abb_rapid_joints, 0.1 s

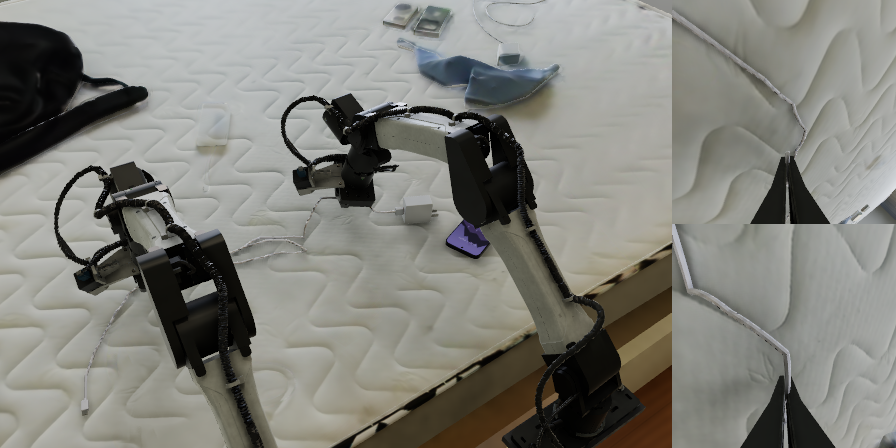R joints 3 142 121 -49 0 -61, 563 -197 30, 35 2 -94, 84 -44 31, 2. L joints -4 139 121 -50 -1 -89, 561 191 47, 37 -1 -93, 93 -8 37, 3. Camera -226 331 851, 62 -40 -68, -54 -84 0
T_ROB_R: MoveAbsJ [2.5,142.0,121.3,-48.8,-0.3,-61.4], vmax, fine, tool0;
T_ROB_R: g_MoveTo 2.1;
T_ROB_L: MoveAbsJ [-4.0,139.4,120.7,-49.5,-0.6,-89.0], vmax, fine, tool0;
T_ROB_L: g_MoveTo 2.7;

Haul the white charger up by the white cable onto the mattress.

T_ROB_R: MoveAbsJ [3.0,143.0,122.8,-53.6,0.3,-62.1], vmax, fine, tool0;
T_ROB_R: g_MoveTo 34.0;
T_ROB_L: MoveAbsJ [-3.5,142.7,122.7,-52.7,0.0,-89.8], vmax, fine, tool0;
T_ROB_L: g_MoveTo 34.1;
